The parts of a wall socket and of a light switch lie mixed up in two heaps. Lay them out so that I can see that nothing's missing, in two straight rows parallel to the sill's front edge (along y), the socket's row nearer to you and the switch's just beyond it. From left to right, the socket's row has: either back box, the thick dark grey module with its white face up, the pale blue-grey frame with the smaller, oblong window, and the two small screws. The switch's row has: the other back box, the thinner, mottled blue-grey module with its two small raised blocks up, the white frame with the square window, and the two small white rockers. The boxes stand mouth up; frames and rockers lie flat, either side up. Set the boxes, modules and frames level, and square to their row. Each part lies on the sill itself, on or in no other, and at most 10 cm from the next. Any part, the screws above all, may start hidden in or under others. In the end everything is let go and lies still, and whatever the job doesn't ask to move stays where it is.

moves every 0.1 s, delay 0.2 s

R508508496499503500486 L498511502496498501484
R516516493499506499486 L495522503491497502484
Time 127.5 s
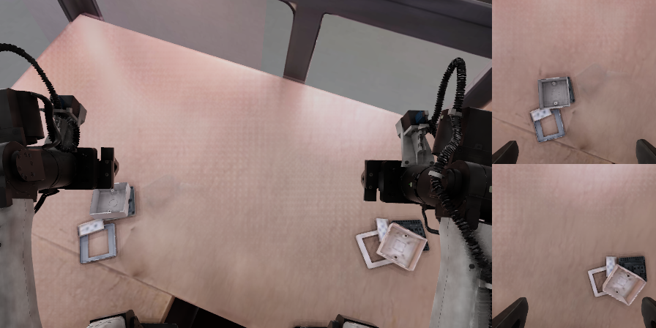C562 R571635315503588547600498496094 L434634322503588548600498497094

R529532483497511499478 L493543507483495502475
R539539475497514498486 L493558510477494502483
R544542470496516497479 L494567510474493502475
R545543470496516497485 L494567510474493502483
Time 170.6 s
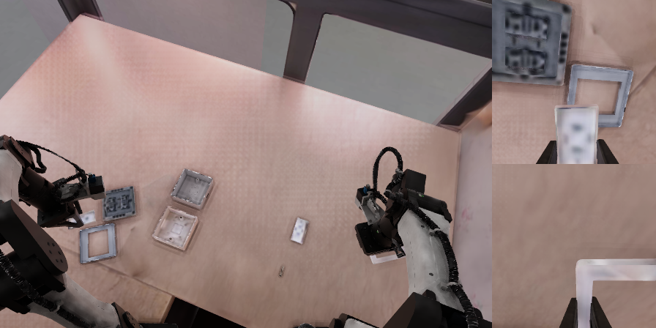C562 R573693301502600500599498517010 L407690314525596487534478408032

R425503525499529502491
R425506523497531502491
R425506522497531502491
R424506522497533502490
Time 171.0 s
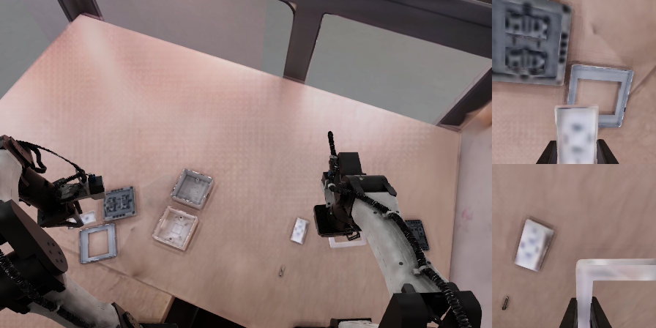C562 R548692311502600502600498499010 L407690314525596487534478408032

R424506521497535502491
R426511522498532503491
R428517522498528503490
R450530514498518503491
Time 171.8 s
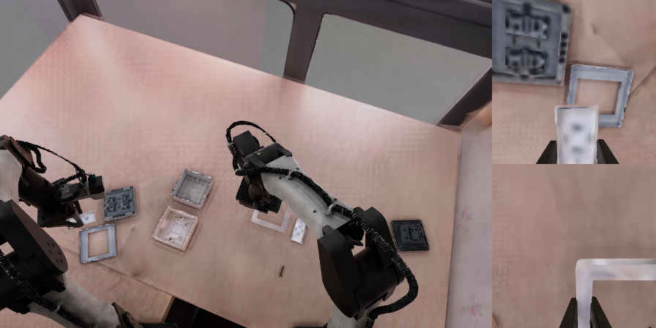C562 R514697325500600504593501464010 L407690314525596487534478408032

R499533489495500500491
R499527491495500500491
R498522492495500500491
R497520493496500500491
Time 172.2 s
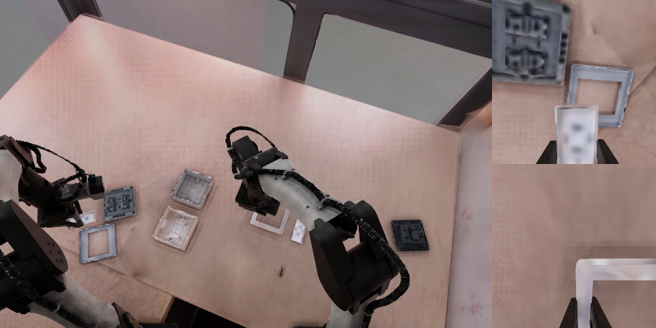C562 R515703324501600503593500464010 L407690314525596487534478408032

R497518493496500501491
R498518493496500501491
R498518492496500500491
R499516492496500500491
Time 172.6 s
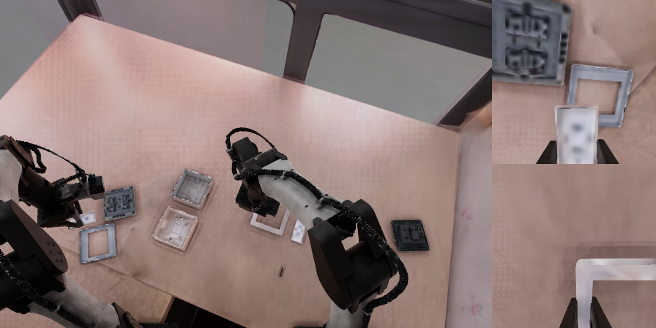C562 R515704324501600502593500464010 L407690314525596487534478408032

R498510494
R497504497
R498500499
hold
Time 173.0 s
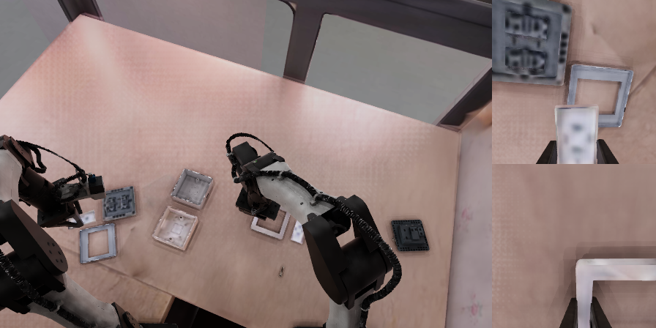C562 R515707323501600500593499463010 L407690314525596487534478408032

hold
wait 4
R500499499500500500516 L511501504502494501490
R500499499500500500516 L523503507503488502490
R501491498499500499513 L548504506504484502490
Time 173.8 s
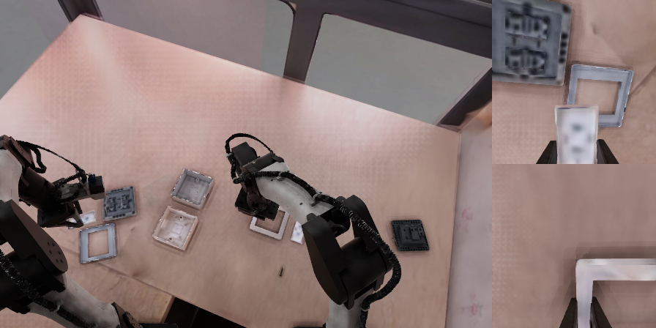C562 R514707322501600499593499464018 L408690314525596487535479409032

R502483497 L566503505506482502490
R504467497 L577501505507481501490
R504450499499498500500 L578501507507479500490
R525444501499495501500 L576503508507477499490
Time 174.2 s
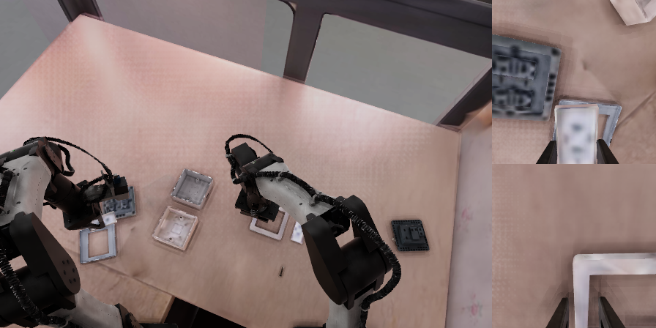C562 R515706321503600496593496464025 L429691313520598491544483412032

R549446499499492502500 L576506507506476498490
R573458493497489501500 L577506506505475498490
R585470490495488500500 L577504506505475498490
R585481483492484500500 L577504507506474498490
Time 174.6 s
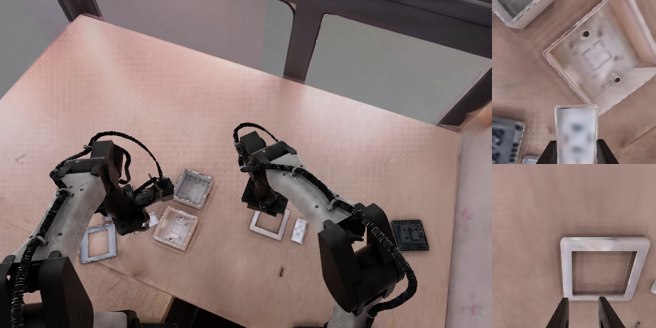C562 R528693323500600497594499466025 L455692311518598498554488417032

R582485482492482500500 L575504506506473498490
R580484483493481500513 L573505506505472500490
R580482483493480500513 L572505507505472500490
R580481483493480500520 L572506508505473501490
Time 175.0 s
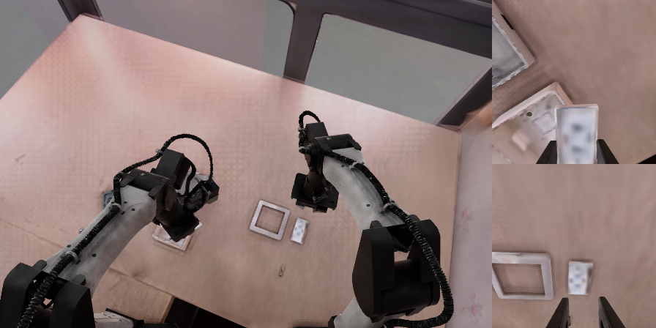C562 R552692320500599490596497472031 L477693308517599502564491424032

R582479484494480499513 L574506512505473501490
R583478488495480499519 L575504514506473501490
R583481489493480498513 L575504513506474501490
R584485487490478498520 L574506511506475502490
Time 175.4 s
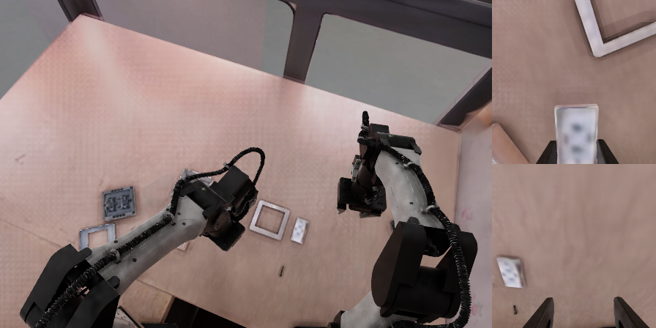C562 R580687316499599486599498483059 L504694305512599507577495437032

R584486484488475499513 L572507508505476503490
R578493485491479498511 L569509505504477504490
R570500486493484498505 L564510502503478506490
R544509486494490498500 L562513503503480505490
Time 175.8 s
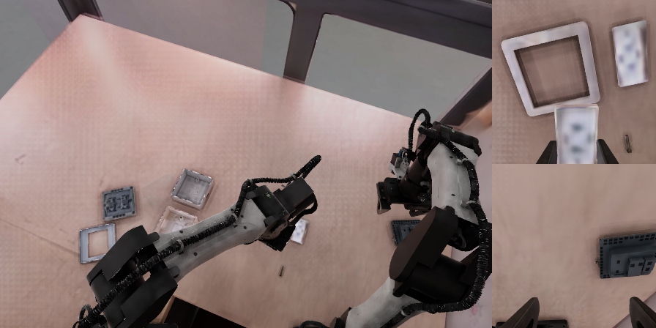C562 R603686315502598481600497495077 L528695305511599513585497448032

R524514488496494499500 L562515504503483505490
R511508491497496499500 L545524505503488503490
R505505493497496499500 L530533506503492502490
R506500495498497499500 L507536505501494504490
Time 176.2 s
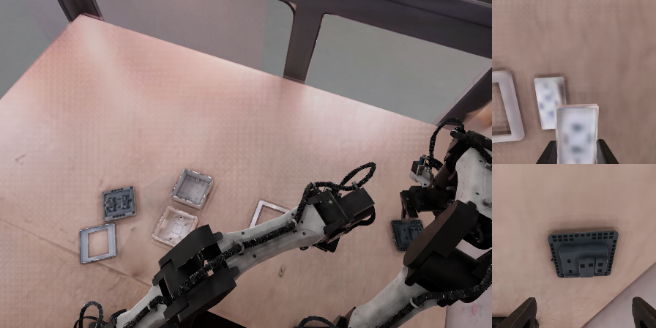C562 R612690311502597477600498499079 L553696305512598518591497458032

R506500495498497498500 L503533508502496503490
R507500495498498498500 L502528508502497502490
R506499495498497498500 L500525508502497502490
R507499495498498498500 L500524507502497502490
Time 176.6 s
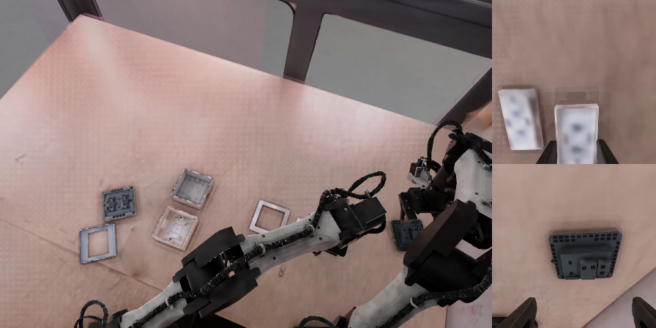C562 R612691311502597477600498500079 L554702304507598517592500461032

R507499495498498498500 L499524507502497502490
R506499496 L499524507502497502490
R504499498 L499523507502498502490
R503499498 L500521507502498502490
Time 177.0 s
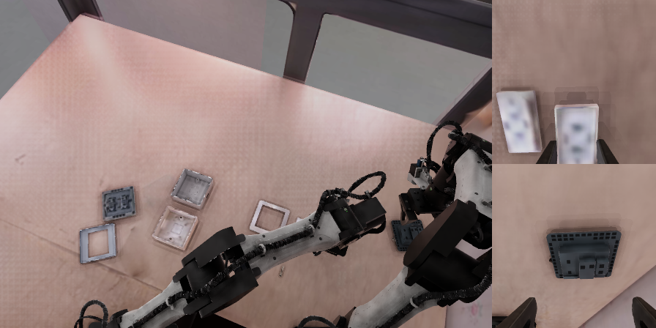C562 R613690310503597476600497502079 L554703304507598517592500461032

R502499499 L500521507502498502490
L499519506501498502490
L499513504
L499507503
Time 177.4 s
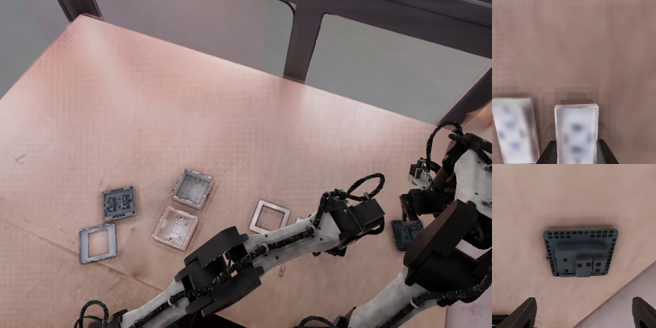C562 R614690310504597475600496503079 L554706305506598518592501462032

L499507501
L499506501
L499506501
L499506501
L499506500
L499506500
L499506500
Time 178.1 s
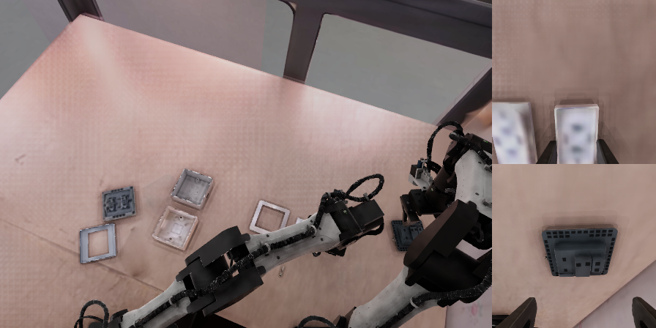C562 R614690310504597475600496503079 L554706305507598518593501462032

L499506500
L499506500
L499506500
R501510500 L499505500500500501515
R503521500500500501500 L498505499500500501515
R503528498 L496498497499500502512
R502532496499500502500 L494488493498500502500
R500530494 L491472489496500502500
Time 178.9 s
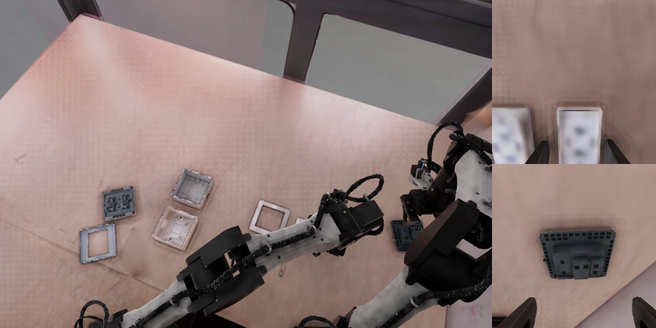C562 R615693310504597475600496502079 L554707306507598520593501462045

R499525496 L489456486495500502500
R498522496 L472440491487498499500
R498519496501499501500 L459425496479496495500
R498517496500499501500 L444418503472493488500
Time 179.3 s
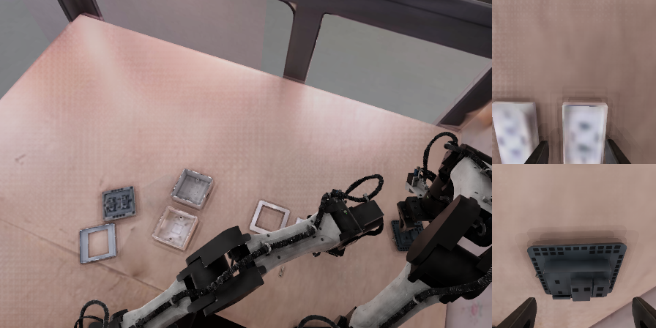C562 R615700308502596473600498501079 L552706305503598518593503463045

R497515495 L435408510470491482500
R496513495 L433407508471491475507
R496511496 L435413499471493472507
R497508497 L439420492473495468516
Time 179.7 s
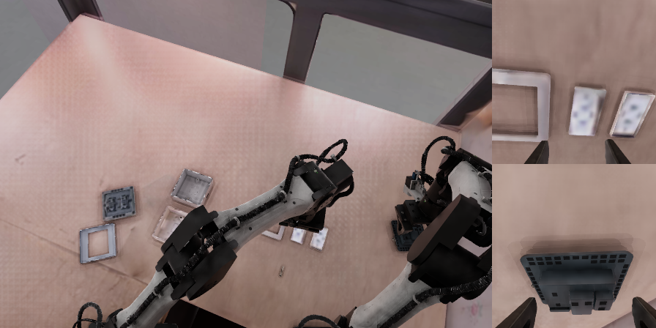C562 R615703307502596473600498501079 L534692316511599495597488481048

R497507497 L443423491476495464513
R497507497 L444421491481493460519
R497507497 L446416493486491457512
R497505498499499502462 L448413495492489454518
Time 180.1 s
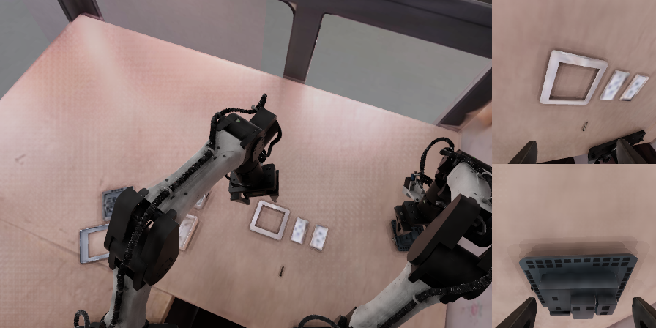C562 R614704306502596473600498501079 L508679325541588476591460507073

R499502500500499501462 L451412498498487452513
R499501500500500501480 L460418497503486454513
R499501500500500501487 L470423498507485456507
R498496499500500501487 L496437492508490467500
